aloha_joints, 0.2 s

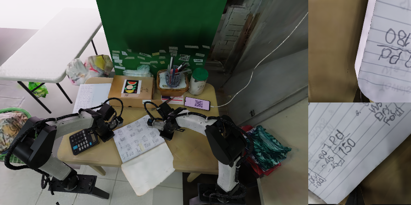R joints 42 113 72 -40 -9 -32, 272 -74 14, 1 22 -97, 97 -26 -5, 0. L joints -25 93 49 -41 2 19, 240 232 14, 5 -5 -100, -70 -72 0, 0. Camera -98 -39 877, 56 3 -83, 7 -100 1
[-0.439, 1.626, 0.847, -0.723, 0.028, 0.329, 0.00, 0.728, 1.974, 1.264, -0.701, -0.156, -0.566, 0.00]

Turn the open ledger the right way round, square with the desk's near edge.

[-0.434, 1.638, 0.884, -0.639, 0.041, 0.341, 0.00, 0.742, 1.945, 1.245, -0.747, -0.152, -0.544, 0.00]
